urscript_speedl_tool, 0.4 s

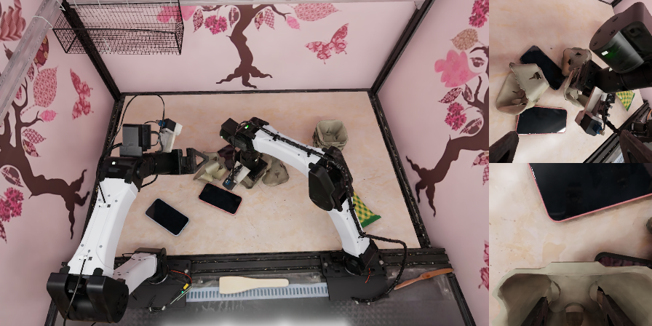R 18 840 426, -1 100 -3, -77 1 64, 48. L -148 679 390, 62 64 45, 78 -56 -28, 92. Camera 917, 0 87 49, 100 0 0

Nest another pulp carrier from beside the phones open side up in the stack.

speedl(in_tool([-0.022, -0.014, -0.071, -0.02, 0.03, 0.15]), a=5) # right
rq_move(79) # right
speedl(in_tool([0.002, 0.003, 0.008, 0.00, 0.00, -0.01]), a=5) # left
rq_move(1) # left
